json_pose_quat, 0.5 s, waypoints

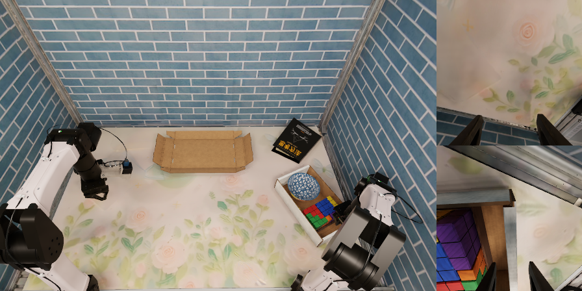R 207 -483 69, 0 -1 -100, -92 -40 1, 34. L 302 306 168, -1 1 -100, -94 -35 1, 60. Camera -119 -62 895, 64 -1 -77, -1 -100 0
{"right": {"position": [0.207, -0.483, 0.069], "rotation": [0.005, 0.835, -0.550, 0.003], "gripper": 0.034}, "left": {"position": [0.302, 0.306, 0.168], "rotation": [0.001, -0.823, 0.568, 0.007], "gripper": 0.060}}

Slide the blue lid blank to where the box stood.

{"right": {"position": [0.206, -0.470, 0.152], "rotation": [-0.003, 0.856, -0.516, -0.003], "gripper": 0.035}}
